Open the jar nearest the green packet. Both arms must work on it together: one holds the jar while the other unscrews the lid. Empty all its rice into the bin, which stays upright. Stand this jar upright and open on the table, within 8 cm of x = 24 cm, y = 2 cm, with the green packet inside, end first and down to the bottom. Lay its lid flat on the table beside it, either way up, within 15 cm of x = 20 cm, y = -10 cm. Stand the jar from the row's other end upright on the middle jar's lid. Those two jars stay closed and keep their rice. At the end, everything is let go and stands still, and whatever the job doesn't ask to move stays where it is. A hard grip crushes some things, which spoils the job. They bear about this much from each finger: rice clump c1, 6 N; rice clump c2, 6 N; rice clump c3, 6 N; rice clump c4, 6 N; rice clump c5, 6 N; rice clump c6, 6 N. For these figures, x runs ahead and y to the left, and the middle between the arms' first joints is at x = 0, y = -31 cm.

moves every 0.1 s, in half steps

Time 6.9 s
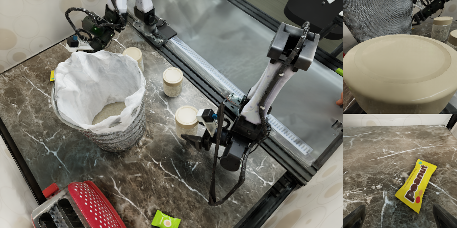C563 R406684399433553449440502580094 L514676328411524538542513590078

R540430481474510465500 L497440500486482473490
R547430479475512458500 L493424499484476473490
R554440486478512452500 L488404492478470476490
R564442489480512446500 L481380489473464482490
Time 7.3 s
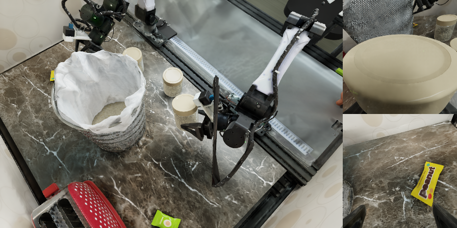C563 R412672395439556444446522581094 L513663331411535529538521590078

R569442493481514445500 L479370488470458485490
R575434493484514442500 L479378488474454491490
R579430494484514442500 L480384483474452496490
R582428496485516440500 L480396478475450502490
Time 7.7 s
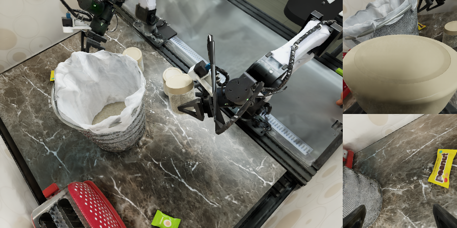C563 R422660392450563440458543580094 L509645337410541515530533590078

R585428499488516440500 L481396473474450509490
R588424499489516438500 L482398472473450514490
R591420498491516440500 L483392470473450519490
R587426500494516442500 L485394469474452525490
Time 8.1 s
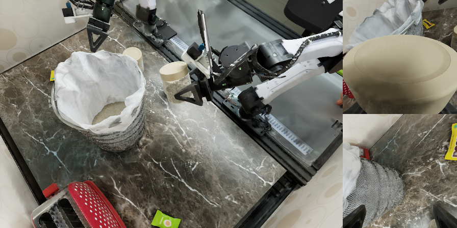C563 R434646389465569437475558577094 L506637341410543502521540589078

R582434502496514446500 L486394467475454529490
R568452503500514453500 L490400463478456529490
R567458502502512454500 L487394466480460533490
R567452499504512456500 L485390469480460536490
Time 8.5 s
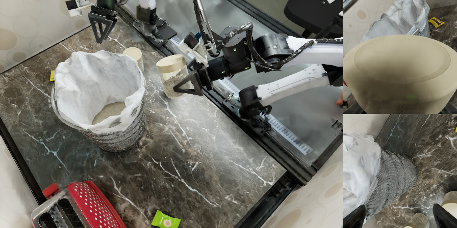C563 R444636387478574436492564577094 L504633343410542490513548587078

R565446498501510459500 L485390474483464535490
R566442496501510459500 L484390479483464538490
R569444496501510459500 L486386480486462541490
R569446496502510460500 L486388483488462542490
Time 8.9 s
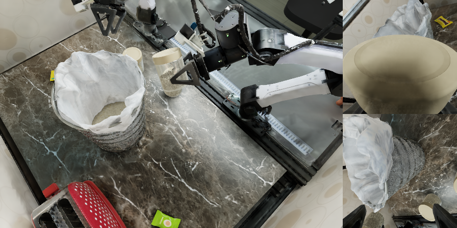C563 R454626384490576435507565575094 L502629346409538482507556582078

R570446494502510460500 L487390484489462543490
R569446496504510459500 L489390485491460545490
R568446495504510459500 L489394488491460545490
R569446490504510459500 L490400494494458544490
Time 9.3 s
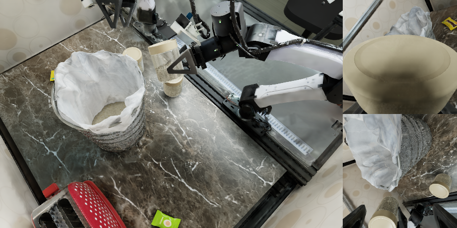C563 R465617381502576435521564574094 L499626351408531474499564577078

R569452490505510460500 L491406495496458544490
R563458491507508464500 L494414495498458543490
R549470497507508470500 L500416484502462541490
R541478498508506475500 L504428483504462538490
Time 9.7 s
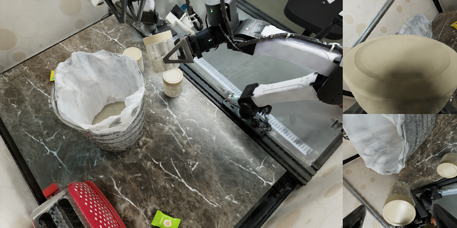C563 R473610378511575435532560574094 L496624357409523466491568572078

R535484499508506478500 L506442484504464532490
R531486495506504481500 L506454490505468528490
R525488495506504484500 L508462488505470525490
R523490498504502485500 L509462484506472524490
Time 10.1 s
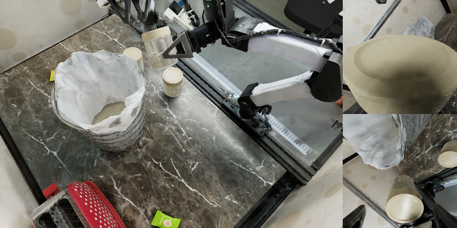C563 R477608376516575436539555574094 L494623360410518460483570570078

R521488497502502488500 L509464484508472525490
R521490497503502490500 L509466484509474523490
R521488497503502490500 L509468487507476522490
R520488496502502491500 L510468485509476521490
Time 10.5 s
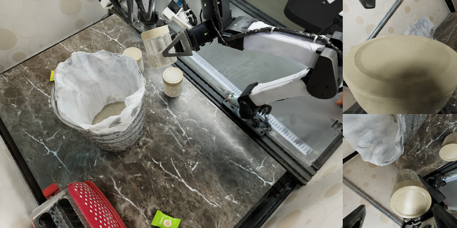C563 R480607375520575437542552574094 L494624362412515456478571567078

R513494500502500494500 L511464481509478521490
R507496504 L512462476509480521490
R505496504 L514460475512480520490
R503496503 L512462476510482519490
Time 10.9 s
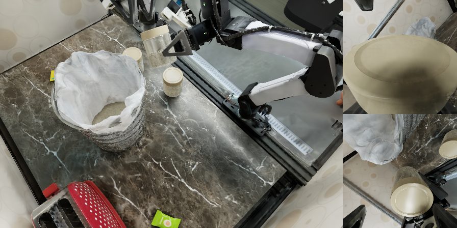C563 R481606374521575437543551575094 L494624362412514454476570567078

R503496503 L512464476509482518490
R503496503 L511466478507484516490
R503496503 L510472482505488512490
L508480488504492508490
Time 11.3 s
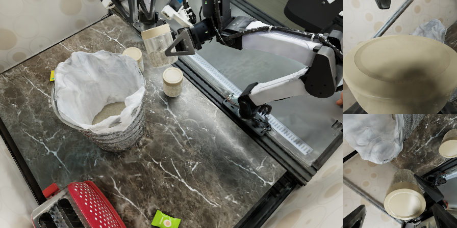C563 R481606375521575437544550575094 L495621360415510449467566567078

L505486494
L503492497
hold
L499498502
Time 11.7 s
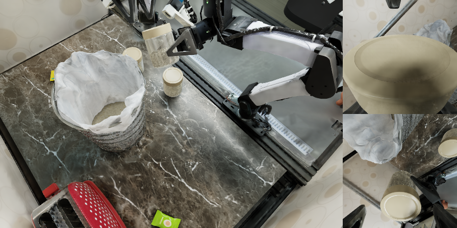C563 R481606375521575438543550575094 L495620359416509447465565567078

L497498503
L497498503
L497498503
L497500503
L497502503
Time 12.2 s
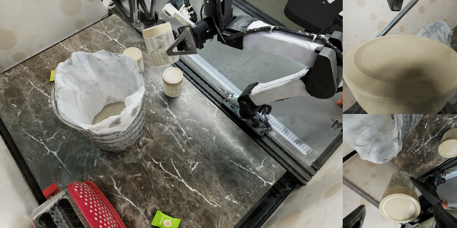C563 R481606375521575438543550575094 L495619359415508447464565567078

L497504503
L499504502
hold
hold
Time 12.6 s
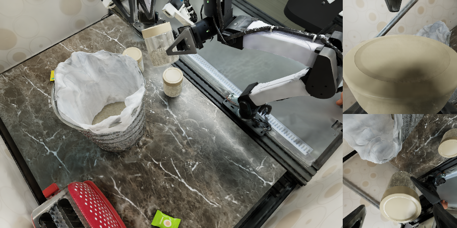C563 R481606375521575438543550575094 L495620359415509448465565568078

hold
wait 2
R504514485503498500500
R509528471508494499500
R528532461510488501500
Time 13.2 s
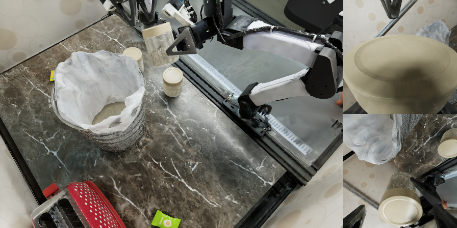C563 R482608373522577440543548577094 L495620359415509448466565567078

R539526460507484501500
R538514474502486501500
R534496487496488502500
R528486492493490502500
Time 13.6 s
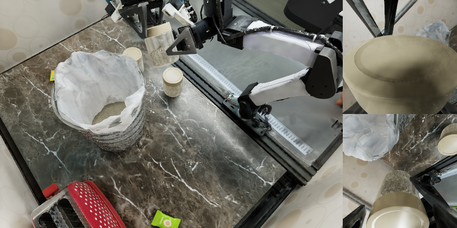C563 R489611369527578444537545581094 L495620359415509448466565567078

R528484492493490502500
R518490491496492502500
R508498494499494502500
hold
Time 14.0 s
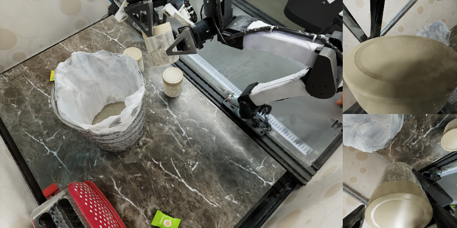C563 R492609368528577443534547581094 L495620359415509448466565567078

R498502499
R496502499
R496502499500496500476
R496502499500498500476
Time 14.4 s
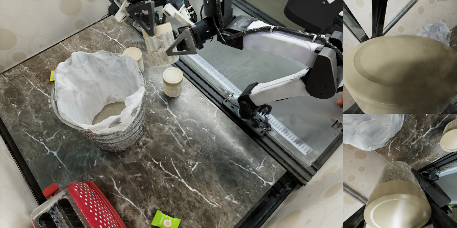C563 R492609368529577444532548582085 L495620359415509448465564568078

R497502497500500500485
R497504497501502498487
R497504497501502498487
R497504497501502498487
R497504497489466525490
R497504497474432552490
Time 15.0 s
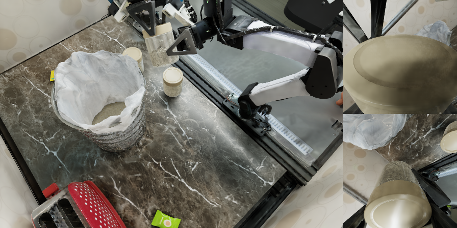C563 R492609368529577444530549582084 L495620359415509448465565568078

R497504497462400575490
R496504502455382590490 L497502503
R496504502451374598490 L499502504
R496504502451370600490 L498502506
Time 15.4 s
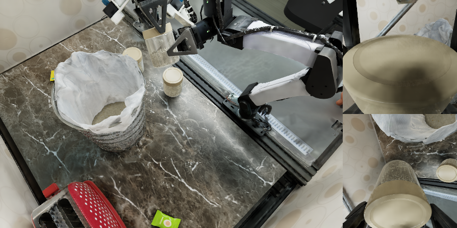C563 R492609367530577444463564568084 L496620358416508446464566566078

R496502502460394581490 L498502506
R496502502470420563490 L498500506
R496502502482450540490 L498500506
R497500500489470525490 L498500506
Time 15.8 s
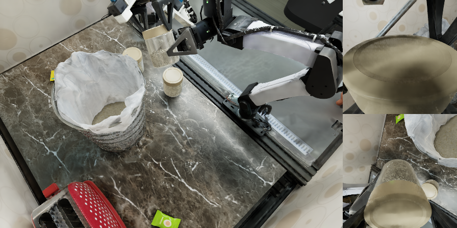C563 R492609367530578444427556540084 L496620358416509446465566566078

R496496505493482515490 L497500503
R495490506495490509490
R494484510496494505490
R492482512497496503490
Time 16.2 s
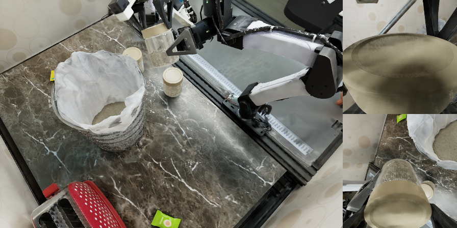C563 R491609369529578445423553535084 L495620359415509448466566567078

R494484508497496503490
R497488503
R497492500496496502490 L504500495
R497492500496496502490 L504500495
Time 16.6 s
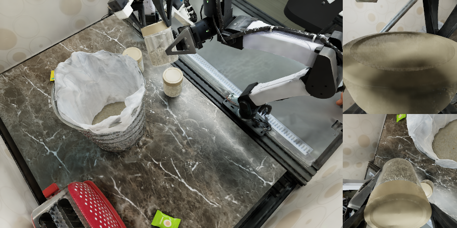C563 R491608369529579446422553535084 L495620360415509449466565568078

R497492500496498502490 L504500495
R497492500495498503490 L503502497
R497492500 L503502497
R497492500 L503502497
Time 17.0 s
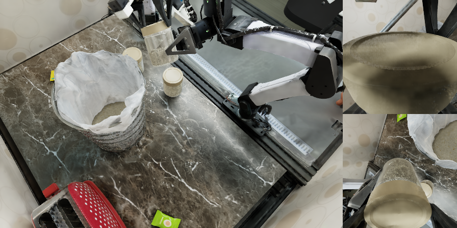C563 R491608369530579446422552533084 L495620360415509449466565568078

R497492500
R497492500
R497492500
R497492500
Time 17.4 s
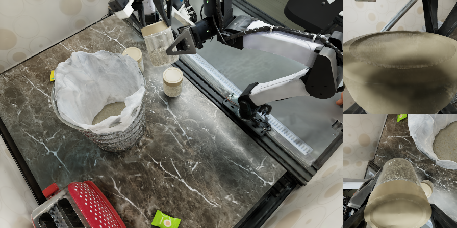C563 R491608369530579446421552533084 L495620359415509448466565568078

R497494500
R497494500
R499494502
R500496500
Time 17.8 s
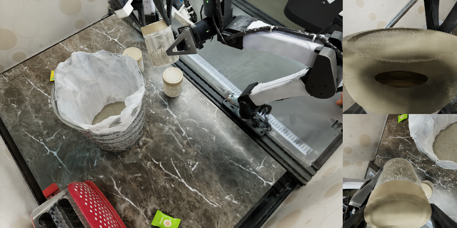C563 R491607369530578445421553532084 L495620359415509448465565567078

hold
hold
hold
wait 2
R491480513498500499490
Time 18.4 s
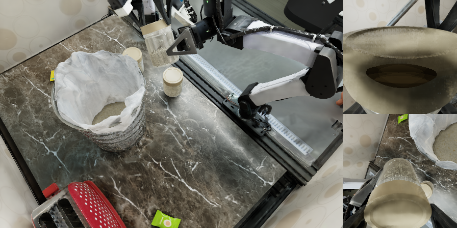C563 R491607369529578445421553532084 L495620359415509447465565567078

R484458531497502497490
R479444556491502495490
R480452573490502494490
R491476587495498490490 L501500496
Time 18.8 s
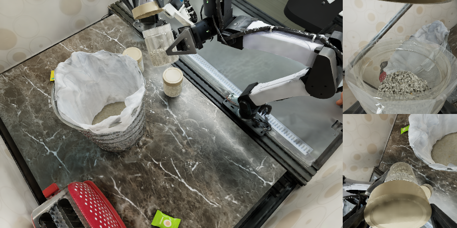C563 R486598375527572436423556530084 L495620360415509449466565568078

R502492593494498492490 L500498497
R509504589491498492490 L500496497
R519528579492498494490 L500496497
R525540569493498496490
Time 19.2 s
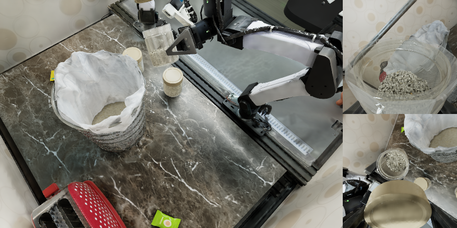C563 R486599392528568432424559528084 L495620360415509449466565568078

R533554551494498498490 L486474486497494495490
R537560540496498502490 L471452473491488489490
R529552522 L466442469489486488490
R527554512499502504490 L456448462489486485490
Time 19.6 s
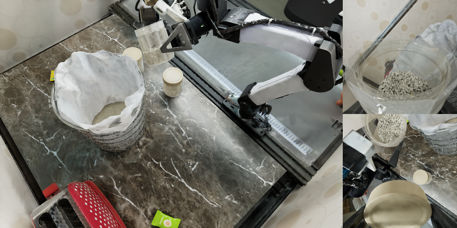C563 R492608400530566431423560523084 L491614356419510443464569563078

R526560506500504506490 L447464457488488480490
R533574510502502507490 L435470450488486474490
R520552507503506505490 L453478465491492479490
R521552497502506507490 L455482467493492478490
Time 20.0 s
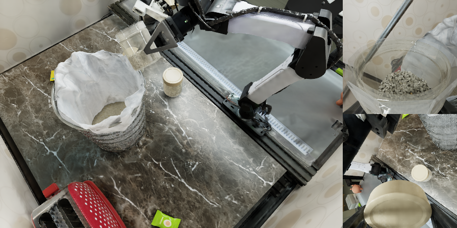C563 R497618403529566431421557522084 L482610349425515436467576556078

R525558489504506508490 L453486460493492478490
R536582489507502511490 L438482447492486475490
R526564491507502511490 L453488457496490480490
R522556480505502512490 L456490460494492479490
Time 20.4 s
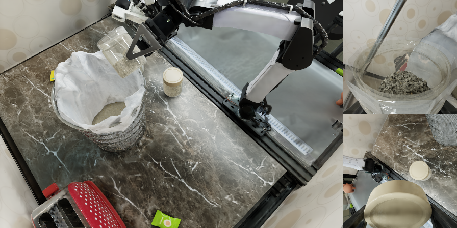C563 R502628402526569433418552522084 L473608342432521430472581552078

R526554470505500512490 L457492455494492476490
R537574463510498516490 L447486442494488476490
R530566471511498515490 L459490455494490482490
R530562462511496518490 L465496457493492481490
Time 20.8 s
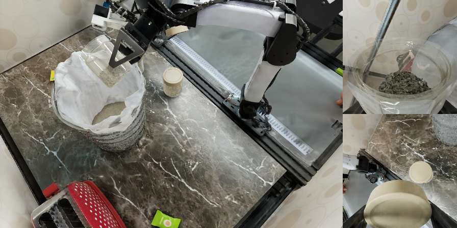C563 R507637397523573435414547522084 L465607334439526425477585548078

R526556454510494516490 L467496456494492479490
R529560444510490519490 L457490442493490478490
R523554457511490518490 L469492453495492485490
R520552454513486519490 L486498473484502473490
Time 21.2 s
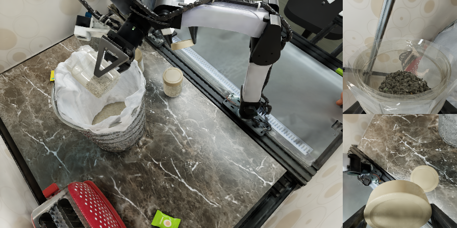C563 R511645389520577439411540521084 L459607327445529422484588544078

R517546446516484519490 L498498493476510464490
R519548432519482521490 L498492499468516454490
R518534445515484516490 L498490499473514464490
R516532448515482516490 L496490499471514460490
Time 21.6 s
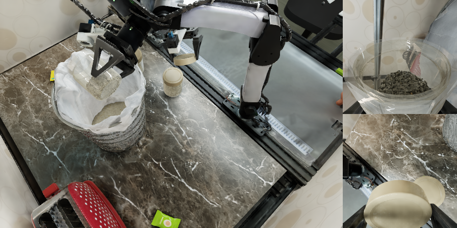C563 R513652379516582445406530518084 L460608326446530422505594533078

R510534445518480516490 L496490499468516457490
R507542433524480518490 L496488499465518452490
R504544456523482517490 L497488500471514463490
R500554469530480517490 L497488497470516461490
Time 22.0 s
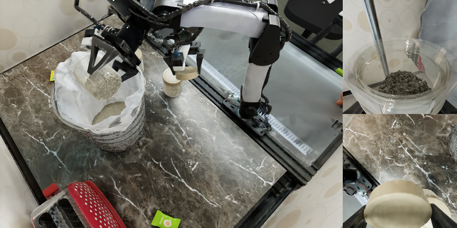C563 R515656367514586450404523513084 L460608326446530422527595518078

R496558471533478517490 L496488499467518456490
R495564456536478520490 L496488499463518450490
R491584464540476521490 L497488497460520448490
R490596478546474520490 L497488497459520444490
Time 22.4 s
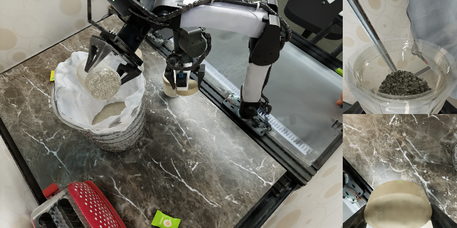C563 R514663356511591460401515507084 L460608326445530422551586498078

R489594488546476520490 L497488497460520445490
R488598498545478518490 L497488497459520447490
R488602508547478516490 L497488497459520447490
R487608515548478515490 L497490497459520447490
